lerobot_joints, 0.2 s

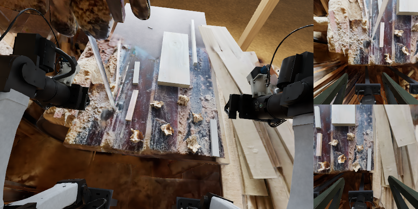R joints -13 77 97 -83 -6 -12, 276 -274 309, 47 1 -88, 1 -100 -1, 92. L joints 8 73 89 -82 4 6, 258 254 281, 41 -1 -91, 2 -100 2, 74. Camera -2 -1 700, 56 -1 -83, 9 -99 7
{"right_j1.pos": -12.6, "right_j2.pos": 76.9, "right_j3.pos": 97.2, "right_j4.pos": -83.2, "right_j5.pos": -6.3, "right_j6.pos": -11.6, "right_grip.pos": 100, "left_j1.pos": 7.8, "left_j2.pos": 72.6, "left_j3.pos": 89.0, "left_j4.pos": -82.3, "left_j5.pos": 3.6, "left_j6.pos": 5.8, "left_grip.pos": 81}

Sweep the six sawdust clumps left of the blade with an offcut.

{"right_j1.pos": -12.6, "right_j2.pos": 76.9, "right_j3.pos": 97.2, "right_j4.pos": -83.2, "right_j5.pos": -6.3, "right_j6.pos": -11.6, "right_grip.pos": 100, "left_j1.pos": -0.2, "left_j2.pos": 78.2, "left_j3.pos": 92.6, "left_j4.pos": -88.2, "left_j5.pos": -1.3, "left_j6.pos": -2.8, "left_grip.pos": 75}
